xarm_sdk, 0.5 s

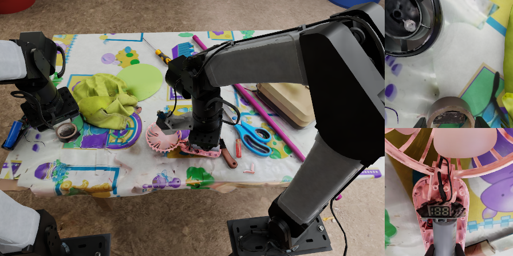R 223 -104 31, -4 -11 -99, 95 -33 0, 18. L 316 259 38, 21 13 -97, 50 -86 -1, 46. Camera -84 0 556, 56 -11 -82, -12 -99 6
right.set_servo_cartesian([222.8, -103.6, 31.3, -180.0, 6.8, 71.0])
right.set_gripper_position(163)
left.set_servo_cartesian([315.9, 258.7, 37.8, -179.6, -14.0, 30.1])
left.set_gripper_position(417)

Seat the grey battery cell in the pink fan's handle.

right.set_servo_cartesian([222.4, -101.7, 28.5, -179.9, 6.7, 71.4])
right.set_gripper_position(302)
left.set_gripper_position(410)
